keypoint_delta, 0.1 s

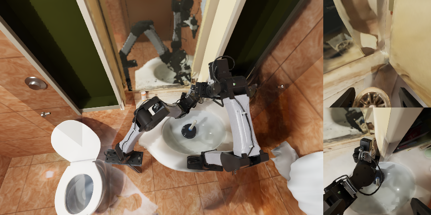R 229 609 400, 3 88 48, 100 1 -9, 92. L 212 863 543, 34 47 82, 93 -1 -38, 61. Camera 931, 2 89 46, 100 -2 0

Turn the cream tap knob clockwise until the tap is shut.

R500500500 L495504493477499513502495497
